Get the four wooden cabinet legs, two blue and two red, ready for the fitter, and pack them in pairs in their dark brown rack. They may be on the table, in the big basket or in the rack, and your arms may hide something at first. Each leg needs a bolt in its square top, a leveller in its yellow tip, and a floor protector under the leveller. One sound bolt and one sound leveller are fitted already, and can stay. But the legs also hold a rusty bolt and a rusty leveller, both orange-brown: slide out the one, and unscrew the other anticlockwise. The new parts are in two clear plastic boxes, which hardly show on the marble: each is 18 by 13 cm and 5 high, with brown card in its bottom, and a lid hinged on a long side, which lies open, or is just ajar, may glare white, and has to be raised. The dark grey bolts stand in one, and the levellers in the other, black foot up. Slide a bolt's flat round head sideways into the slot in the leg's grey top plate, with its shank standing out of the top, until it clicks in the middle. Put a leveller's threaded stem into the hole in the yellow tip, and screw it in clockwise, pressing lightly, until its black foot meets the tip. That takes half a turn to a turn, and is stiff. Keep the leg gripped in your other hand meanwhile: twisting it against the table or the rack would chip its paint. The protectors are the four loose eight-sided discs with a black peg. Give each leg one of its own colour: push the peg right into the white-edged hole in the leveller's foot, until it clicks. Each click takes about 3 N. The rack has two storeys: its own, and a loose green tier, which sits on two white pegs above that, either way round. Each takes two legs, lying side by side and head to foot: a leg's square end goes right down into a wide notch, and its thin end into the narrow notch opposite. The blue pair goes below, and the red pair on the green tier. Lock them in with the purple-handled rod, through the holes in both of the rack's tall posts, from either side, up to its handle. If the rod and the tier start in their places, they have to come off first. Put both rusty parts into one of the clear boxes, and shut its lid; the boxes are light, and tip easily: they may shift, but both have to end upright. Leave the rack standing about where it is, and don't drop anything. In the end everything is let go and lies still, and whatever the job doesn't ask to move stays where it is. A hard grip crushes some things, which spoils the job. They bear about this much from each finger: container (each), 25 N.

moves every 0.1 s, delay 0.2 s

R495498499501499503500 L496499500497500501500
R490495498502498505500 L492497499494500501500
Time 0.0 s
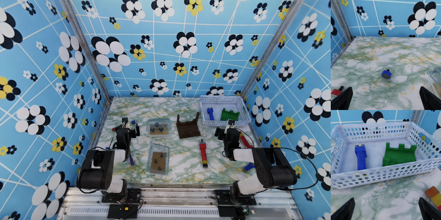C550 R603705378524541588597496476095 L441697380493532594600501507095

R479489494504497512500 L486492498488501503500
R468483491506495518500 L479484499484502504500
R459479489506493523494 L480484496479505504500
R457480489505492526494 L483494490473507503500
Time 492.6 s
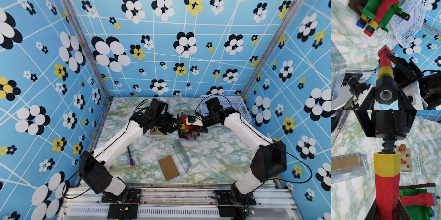C550 R534675359426567504488481598026 L519660354575562524533434567029

R496498498 L505505500531527510490
R496498498 L505505500545538514490
R496498498 L505505499552544516490
R496497498 L505505499555547517490
R496497498501498502490 L505505499557548518490
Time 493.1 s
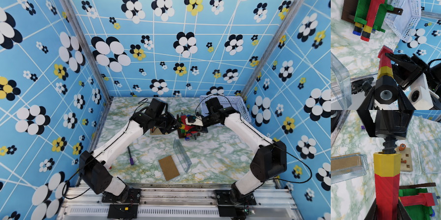C550 R534675360426567504489482598026 L519660354575562523555422532029

R496497498501498502490 L505504500559549518490
R496497497501498502490 L506504499559550518490
R495497497501498502490 L506504499560551518490
R495497497500498502490 L506503499561552518490
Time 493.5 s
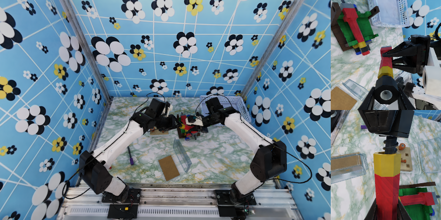C550 R535675360426567505489481598026 L519660354574563523567434465028

R495497497500498502490 L506504498561552519490
R495497497500498502490 L506504498561551519490
R495497497500498502490 L505504498561551519490
R495497497500498502490 L505505498561551519490
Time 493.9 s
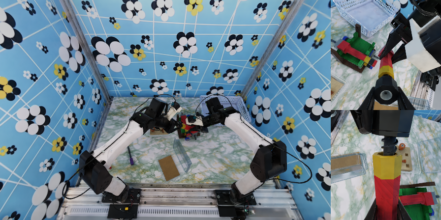C550 R535675360426567505489481598026 L519660354574563523544480413028

R495497497500498502490 L505505498560551519490
R495497497 L505505498560551519490
R495497497 L505505498560551519490
R495497497 L505505497559550519490
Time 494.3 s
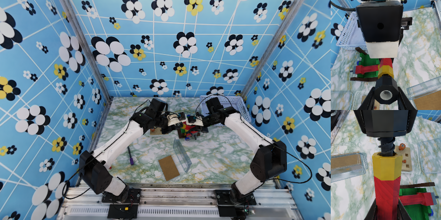C550 R535675360426568505488480597026 L519660354574563524498537407028

R495497497 L505505497558550519490
R495497497 L505505497558550519490
R495497497 L504506497542537514490
R495497497 L504506497525524509490
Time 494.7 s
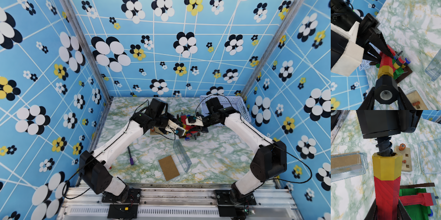C550 R535676360426568505487480597026 L519660354574563525453574453028

R495497497 L504507497512513505490
R495497497 L504507497505507503490
R495497498499500503490 L504507497501504502490
R495497498499500503490 L504507497500503501490
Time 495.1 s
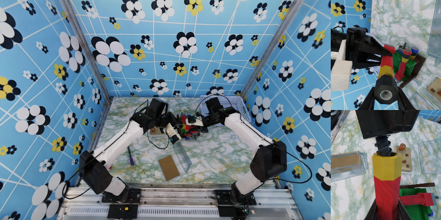C550 R535676360427568505487480597026 L519660354574562525441578479028

R495497498499500503490 L504507497
R495497498499500503490 L504507497
R495497498499500503490 L503505496
R495497498499500503490 L503504496
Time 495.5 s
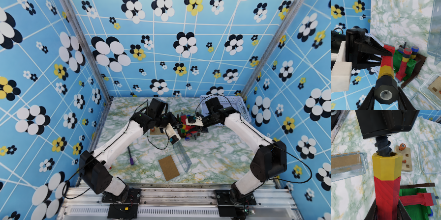C550 R535676360427568505487480597026 L519660354574562525441578481028

R495497498499500503490 L501501496
R495497498499500503490 L500498495
R495497498499500503490 L500497495
R495497498499500503490 L499495495
R496497498 L500495496498502500516
R497497499 L501496496498502500516
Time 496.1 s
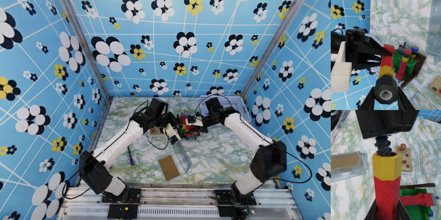C550 R534676359427568504487480597026 L519660354574563525440578481028

R498497499 L501496496498502499514
R507504503500502497490 L501494495
R513508505500504494490 L500491495
R512509504500504494490 L500491495
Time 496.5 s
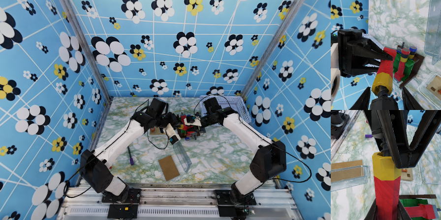C550 R530673358421561501485480597026 L519661354573564524439577480043

R512509504500504494490 L500492496
R510508503500503494490 L499495497
R508507501500502495490 L499497498483486494500
R504504499500501497490 L499497499467472489500
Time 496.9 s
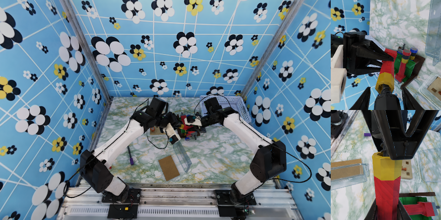C550 R532674359423564503487480597026 L519660353574564522439577480043

R502502499 L499496500453460485500
L499496500445454483500
L499496500441451482500
L499496500440450481500
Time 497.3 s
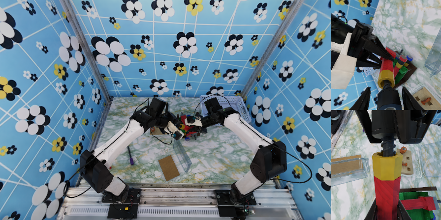C550 R533675358425566503487481597026 L519660353574564521459568439043

L499496500439449481500
L500496500439448481500
L500496500439448481500
L500496501439448481500
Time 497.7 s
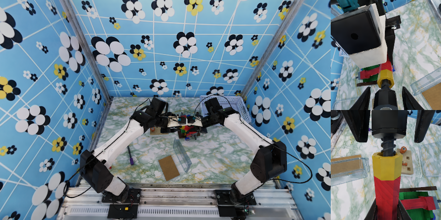C550 R533675358425566503487481597026 L519660353574564520507523403043

L500495501439448481500
L500495501439448481500
L500495502439448481500
L500495502440448481500
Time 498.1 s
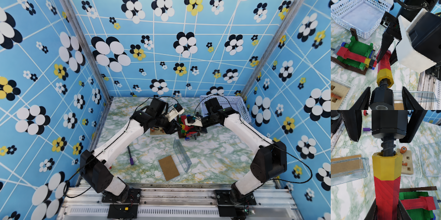C550 R533675358425566503487481597026 L519660353574564519552463423043

L500496502440448481500
L500496503440448481500
L500496503440448481500
L500496503440448482500
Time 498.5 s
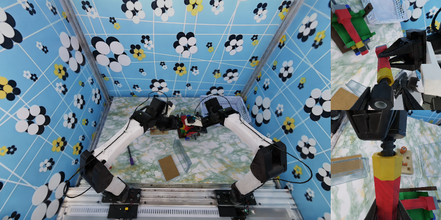C550 R533675358425566503487481597026 L519659353575563519566426489043

L499496504440448482500
L499496504440448482500
L499497504457461487500
L499497504474475492500
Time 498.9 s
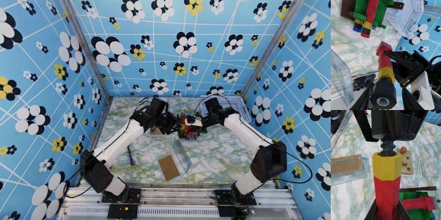C550 R533675358425566503487481597026 L520659352575563519541432560043

L499498505488486496500
L499497505495492498500
L499497505499495499500
L499497505500496499500
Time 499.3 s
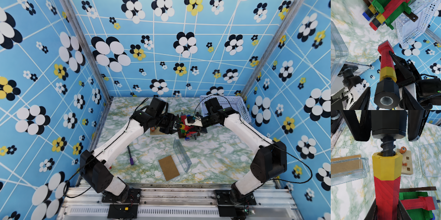C550 R533675359425566503487480597026 L520659352575563520524446580043

L499498505501497500460
L499498504502498500460
L499498503503499500471
L499498504503499500471
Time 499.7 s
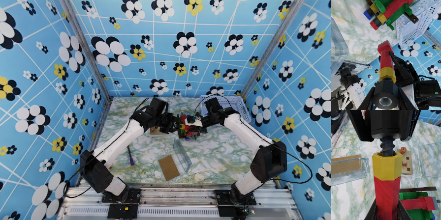C550 R533675359425566503487480597026 L520659353575563520522447582029

L499498503503499500471
L499498502
L500499502
R500501498 L501500502
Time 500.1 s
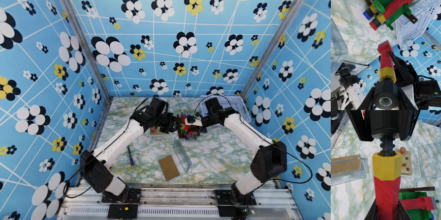C550 R533674359425565504487479597026 L519659353575562521521447582029

R500501498 L502501502
R500502498 L504503503
R500502498 L505505503
R500502498 L506505504
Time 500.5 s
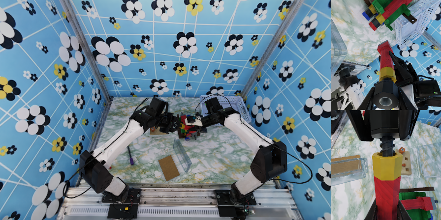C550 R533674359424565504488479597026 L520659353575562522521446582029

R500501498 L506506504
R500501499 L505505504517514505490
L505505504534528510490
L505505504549540514490
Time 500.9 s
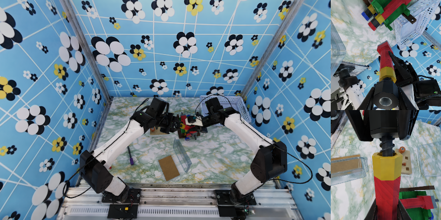C550 R533675359425566504488480597026 L520659353575563522526441577029

L505505504556546517490
L505504503560549517490
L506504503562551518490
L506503503563552518490
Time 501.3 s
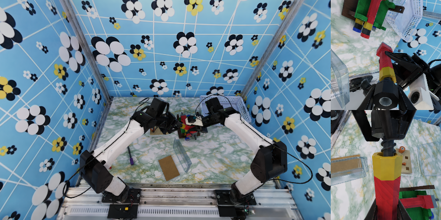C550 R534675359425566504488480597026 L520659353574563522555423533029

R498500499 L506502504564553518490
R498500499 L506502503564554518490
R498500499 L507501503564554518490
L507501502564555517490
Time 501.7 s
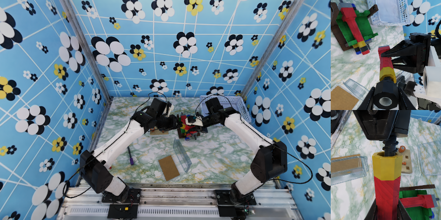C550 R534675359425566504488481597026 L519660353573564522567438460029

L508500501564555517490
L508500501564555517490
L508500501563555517490
L508499500563555517490
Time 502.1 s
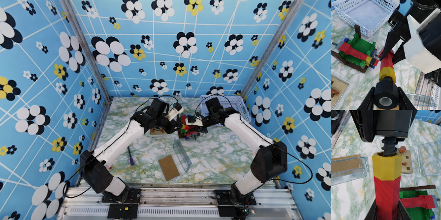C550 R533675359425566504488481597026 L519660354572565523540488409029

L508499500563555517490
L508499499562555517490
R500500502 L508500499562556517490
R501500503 L508500498562556517490
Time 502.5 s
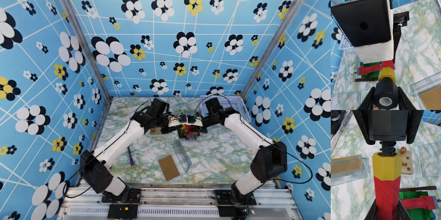C550 R533675358425566503488481597026 L519660354572565524489545412029

R502500503 L508501498561555518490
R502501502 L507501497544541512490
R502501502 L506502497527527507490
R502501501497502500490 L506503497514516503490
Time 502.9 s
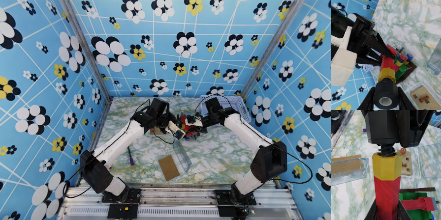C550 R533674359424565504486478596026 L520660354572564525446575463029

R502501501497502500490 L506503497507510501490
R502501501497502500490 L506503497503507500490
R502501501497502500490 L506503497501506499490
R502501501497502500490 L505503497500505499490
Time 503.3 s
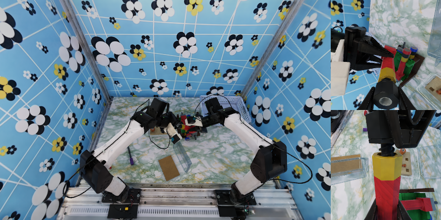C550 R533674359424565504485478596026 L520660354572564526440577478029

R501501500497502500490 L505503497499504498490
L505503498498503498490
L505502498497502498490
R499499503 L504502498
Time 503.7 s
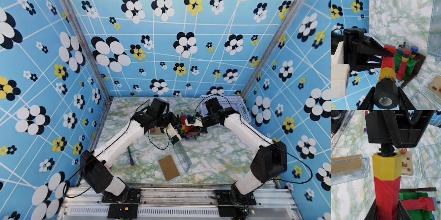C550 R533675358425566502486481597026 L520660354573564525439577481029

R498498503 L503501498
R498498503 L502500497
R497498503 L502500497
R498498503 L502500497
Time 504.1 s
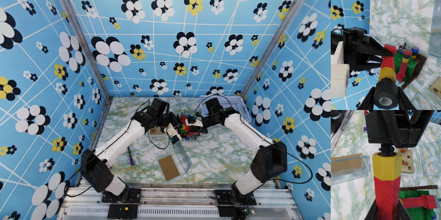C550 R534675358425567503487482597026 L520660355574563524439577481029

R498498503 L502500497
R498498503 L501499496
R497497503 L500498496
R497497503 L498495494
R498497503 L496493493
R498497502 L495493493
R498497502 L494492492
R498498502 L495492491499501500514
R499498501 L495492491499501500514
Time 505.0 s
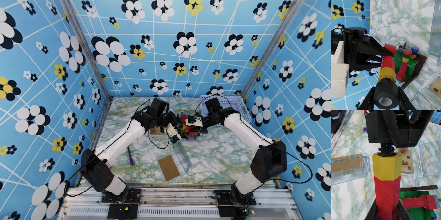C550 R534675358425566503487482597026 L520660355574563524440578481029

R499498501 L495492491499501500513
R502500499503498498490 L492494495
R503501498503497497490 L490495498501497503500
R504502497503497497490 L489496500501496504500
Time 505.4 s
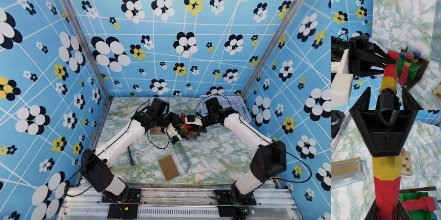C550 R532674359423564503490483598026 L522659353577561519442579482042

R504503497503498497490 L489497500501496504500
R504504497502499497490 L490498501501496504500
R503504498 L492501502483483498500
R503503498 L495503503465470492500
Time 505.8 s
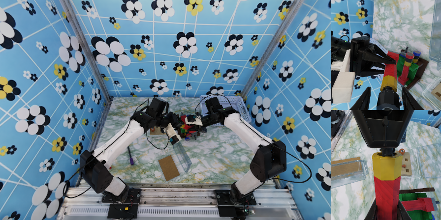C550 R533674359424564503488480597026 L520658352576562521441578481042

R502502498 L498503502451460487500
R501501498 L500502502443454484500
R501501498 L500502502440451482500
R500500497 L500501502438449482500
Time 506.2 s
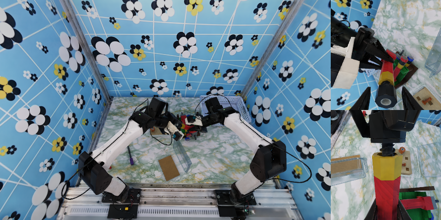C550 R533675360425566504488480597026 L519658352574563521459569440042

R500499498 L500501502437449481500
R500498499 L500501502437449481500
R499497499 L501500503437448481500
R499498500 L501500502437448481500
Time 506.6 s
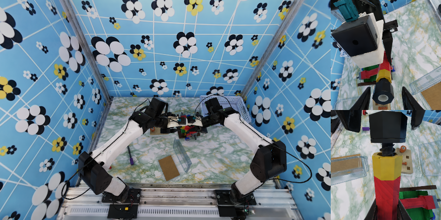C550 R533675359425566504488481597026 L519658352574564521507524403042

L502500502437448480500
L501500503438448481500
L501500504438448481500
L501500504438448481500
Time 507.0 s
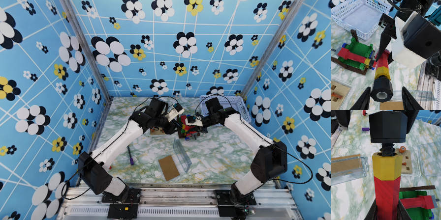C550 R533675359425566504488480597026 L519658352574563521552464422042

L502500504438448481500
L502500504438449481500
L502501504438449481500
L502501504438449481500
